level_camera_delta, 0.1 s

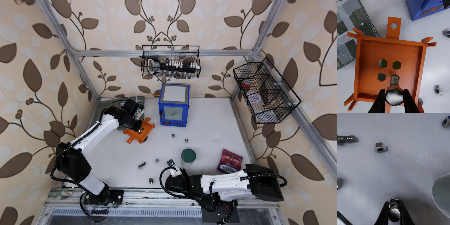R 9 845 242, -37 72 59, 84 -1 54, 15. L -199 725 474, 14 93 33, 92 0 -40, 25. Camera 895, -1 78 63, 100 2 0

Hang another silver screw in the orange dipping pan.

R494450509498505514485 L500505499496500501475
